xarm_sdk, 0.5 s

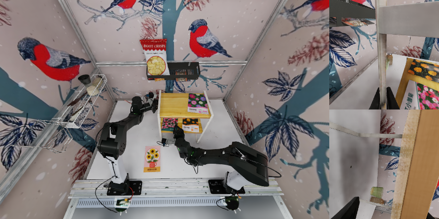R 315 -17 138, 96 17 -22, 21 6 98, 66. L 486 79 244, 40 -92 0, -92 -40 0, 8. Camera -52 63 796, 65 0 -76, -1 -100 0
right.set_servo_cartesian([315.2, -16.9, 138.2, 102.7, 1.3, 100.4])
right.set_gripper_position(610)
left.set_servo_cartesian([485.9, 79.0, 243.9, 90.5, -89.8, 23.1])
left.set_gripper_position(70)

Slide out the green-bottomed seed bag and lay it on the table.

right.set_servo_cartesian([298.1, -14.2, 116.7, 102.6, 0.6, 103.1])
left.set_servo_cartesian([485.9, 79.0, 243.9, 103.2, -89.9, 10.3])
left.set_gripper_position(29)
